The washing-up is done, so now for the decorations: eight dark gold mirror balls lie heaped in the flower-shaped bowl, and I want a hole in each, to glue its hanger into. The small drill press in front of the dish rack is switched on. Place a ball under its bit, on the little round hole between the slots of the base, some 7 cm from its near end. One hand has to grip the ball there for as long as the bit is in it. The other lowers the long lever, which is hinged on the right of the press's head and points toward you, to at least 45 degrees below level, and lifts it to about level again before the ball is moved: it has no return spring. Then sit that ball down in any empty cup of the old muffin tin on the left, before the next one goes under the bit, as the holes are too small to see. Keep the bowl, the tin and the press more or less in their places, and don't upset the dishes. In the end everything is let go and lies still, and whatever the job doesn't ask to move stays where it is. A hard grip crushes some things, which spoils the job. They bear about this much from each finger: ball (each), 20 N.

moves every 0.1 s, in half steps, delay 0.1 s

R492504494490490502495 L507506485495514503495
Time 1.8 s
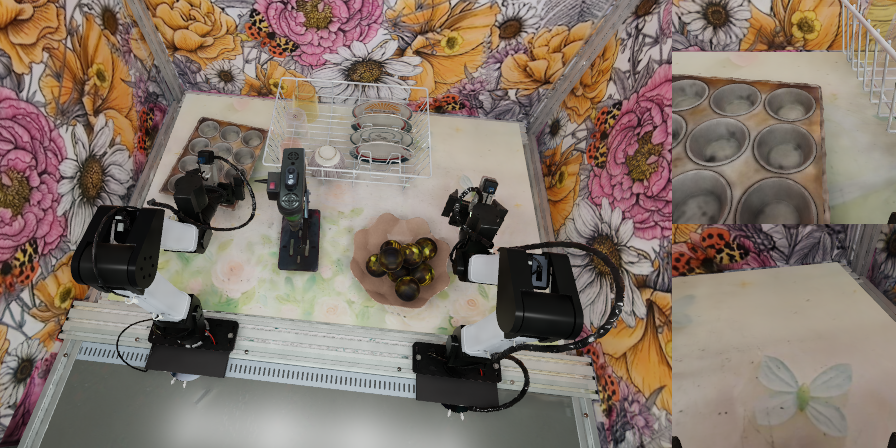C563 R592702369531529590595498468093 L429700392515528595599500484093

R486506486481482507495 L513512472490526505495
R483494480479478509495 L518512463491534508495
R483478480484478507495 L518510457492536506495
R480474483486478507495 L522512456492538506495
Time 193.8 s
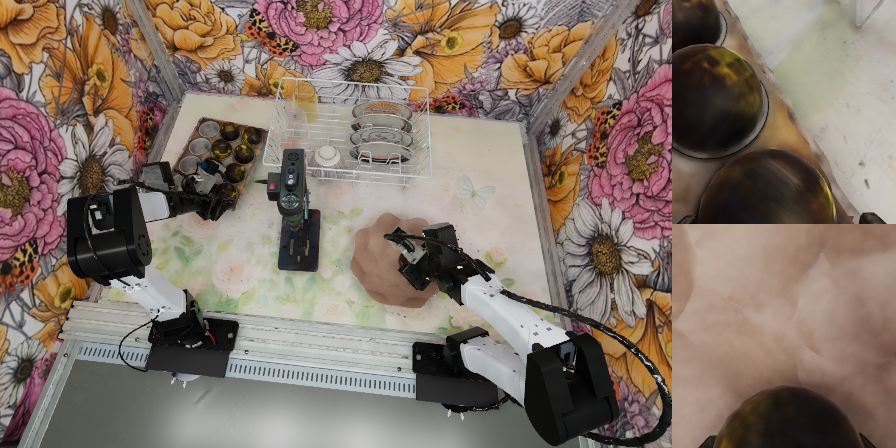C563 R549716331476585547570481569056 L427716382555562556572498431068

R458418503514510520500 L489426482508516491500
R457412508517510520500 L485422474509518487500
R459412508517510520500 L485422469509520487500
R461414506517510520500 L484422463509520484500
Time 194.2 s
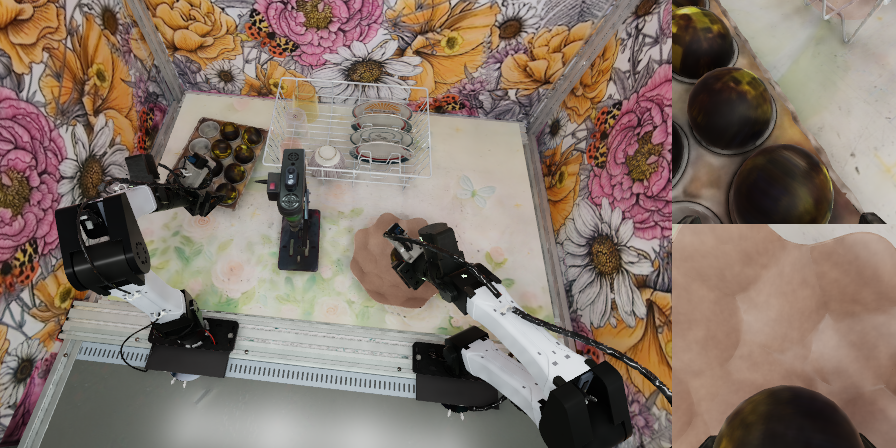C563 R542706331468578554572483567056 L423708381559560555569499428068

R462412507517512520500 L487422460510520482500
R475434508512512513500 L499440467509516484500
R488456511508512509500 L511458475506512487500
R501474511505510504500 L520470483503510490500
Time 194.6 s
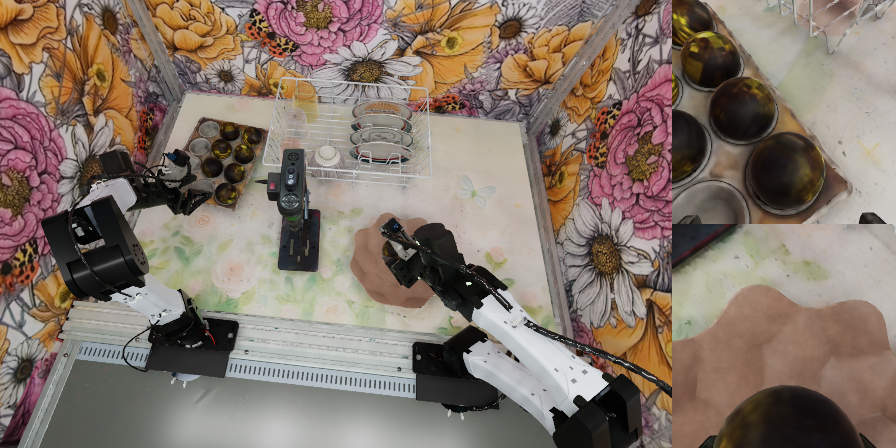C563 R536696330462571559574485565056 L418700378564556553565498424068

R502480510503508503500 L516472490505508491500
R499480510504506501500 L512472495506506492500
R499478510504506501500 L510472498506504492500
R499480510504504501500 L508474499507502495500
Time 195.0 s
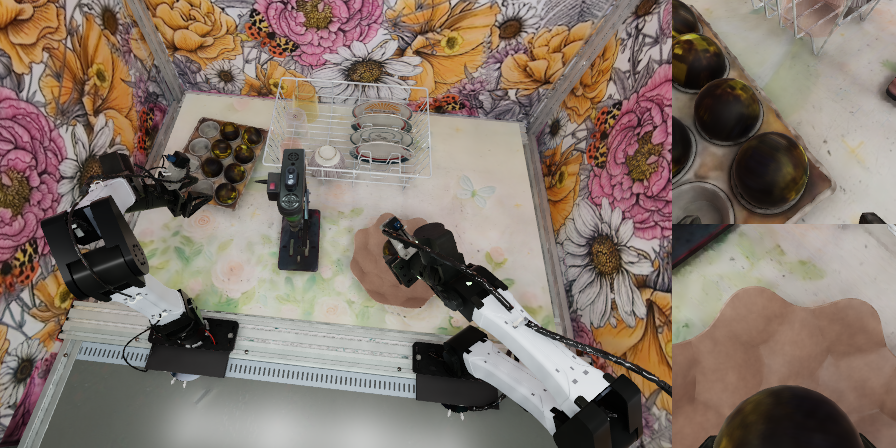C563 R536696330463571560576485563056 L419699376566555551563496422068

R499486507 L506482500
R499496502 L502492501
hold
hold
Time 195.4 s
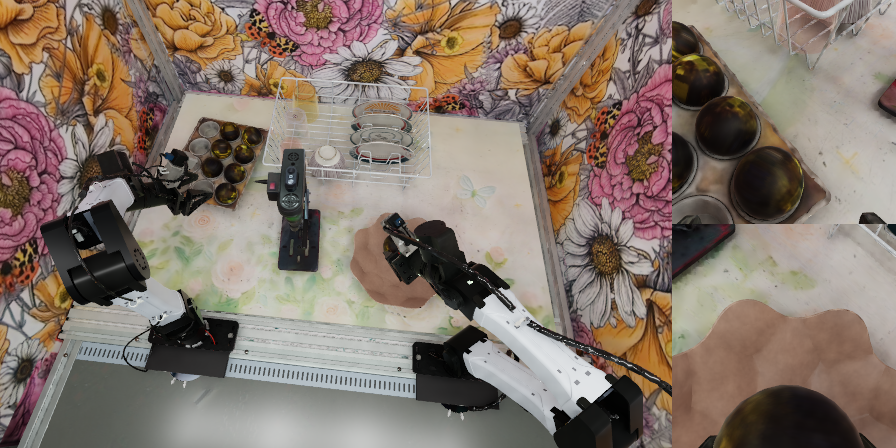C563 R536694331464570562577485562056 L420696376568552552562498421068

L500504500
L500504500
L499504502
L497504500
L497504500
L499504502
L500504500
hold
R488494508509506505500 L509506492501506498514
R476488513516510509500 L523508483504512495514
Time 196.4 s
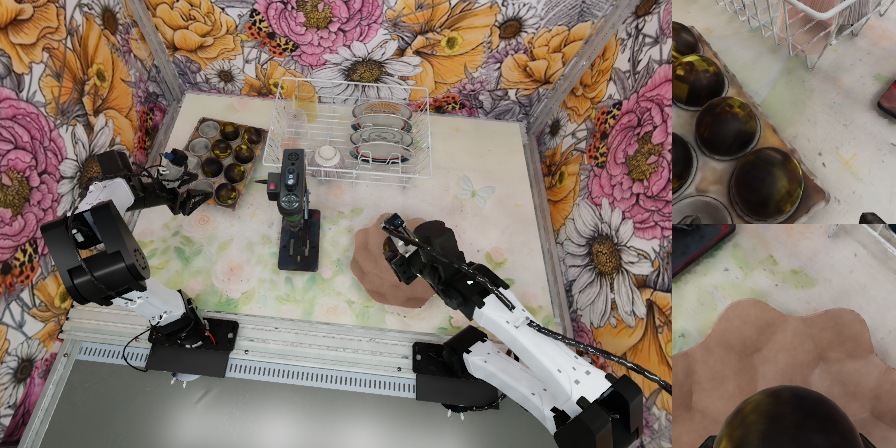C563 R536694331464570562577484562056 L420696376568552552562498422071

R453486512527514515500 L543514465506520492508
R443492512531516519500 L560520448506526490500
R435502505531518519500 L572526437508530488500
R437502507533522520500 L573520436510532488500
